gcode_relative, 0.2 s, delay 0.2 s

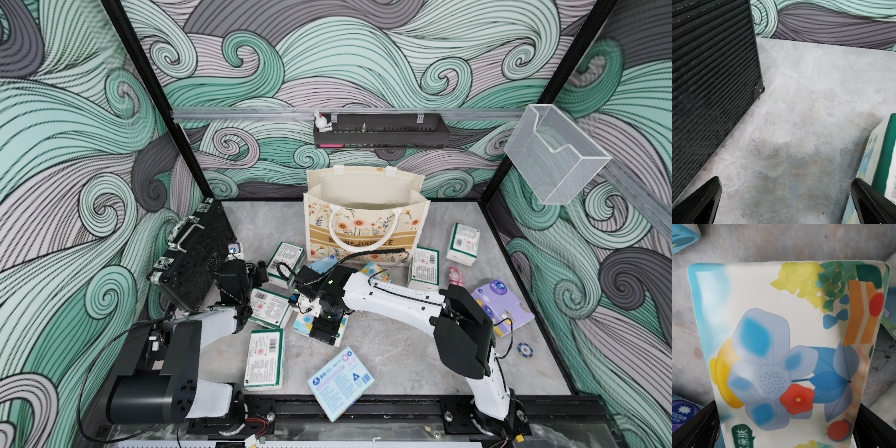R 212 78 53, 3 10 -99, 95 -31 0, 94. L 379 344 82, 85 23 -47, 25 -97 -3, 94. Camera -58 59 802, 65 0 -76, 0 -100 0

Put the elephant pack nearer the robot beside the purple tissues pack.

T1 G91 G1 X0.4 Y0.7 Z-4.1 A-0.1 B0.2 C0.2 S53.6
